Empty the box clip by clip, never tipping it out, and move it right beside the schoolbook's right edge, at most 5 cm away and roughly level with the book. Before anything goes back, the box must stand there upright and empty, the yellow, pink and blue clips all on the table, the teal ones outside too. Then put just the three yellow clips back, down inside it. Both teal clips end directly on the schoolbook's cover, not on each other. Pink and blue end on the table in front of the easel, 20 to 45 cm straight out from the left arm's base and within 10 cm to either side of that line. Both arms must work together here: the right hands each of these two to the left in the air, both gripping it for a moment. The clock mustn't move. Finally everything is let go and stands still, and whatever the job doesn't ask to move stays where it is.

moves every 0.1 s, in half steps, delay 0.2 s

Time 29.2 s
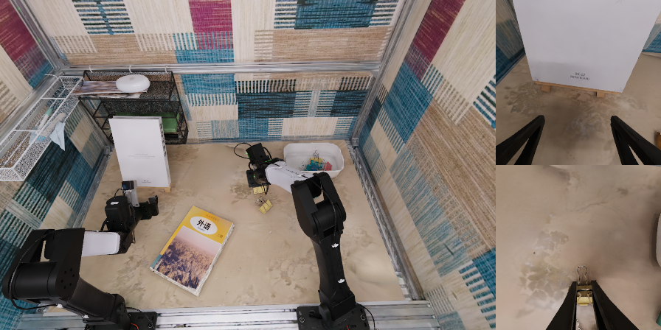C550 R503708406492587549598499518019 L397699379494547588600497509089

R498494504
R498494504
R498494504503500500518
R498494504503500500518
R499496506503500500516
R499496506
R501498504
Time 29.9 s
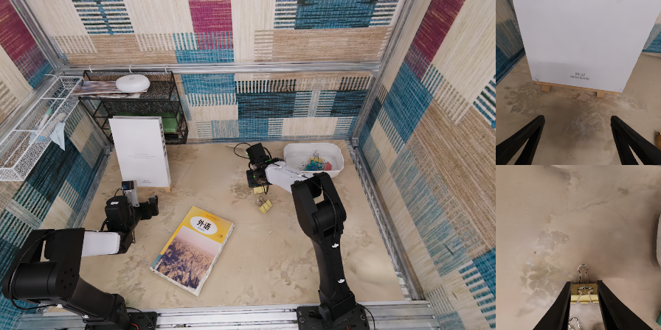C550 R503708406492587549598500518035 L397699379494547588600497509089

R501498504
R500498503
R501498504
hold
R504490492496498498500
R507482480494496495500
R515456469488482491500
R518434464485468486500
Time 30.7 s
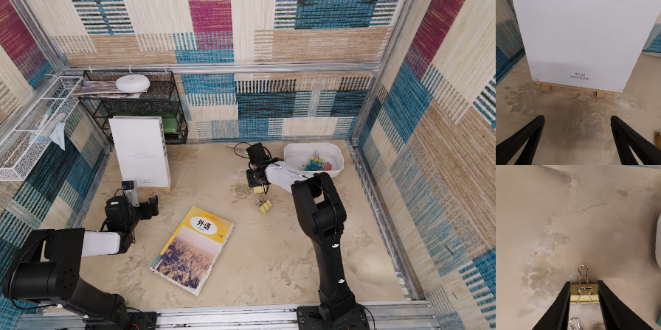C550 R503707406491587549598500518036 L397699379494547588600497509089

R549424482481450484500
R580424501480438483500
R618440512478432484500
R635456508475430483500
R627470504476426488500
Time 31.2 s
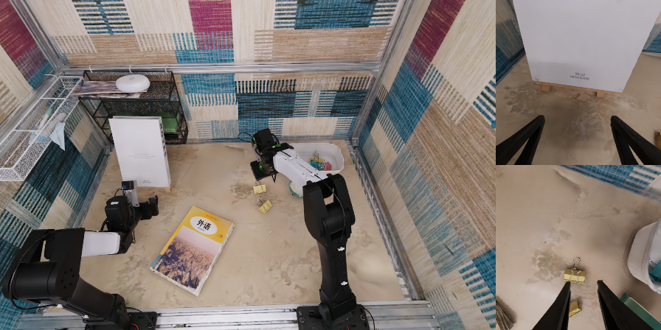C550 R510692407487589544592494539036 L397699379494547588600497509089

R614486503476422491500
R611516513481422494500
R611532523488424497500
R593572521492432499500
R577602520496442501500
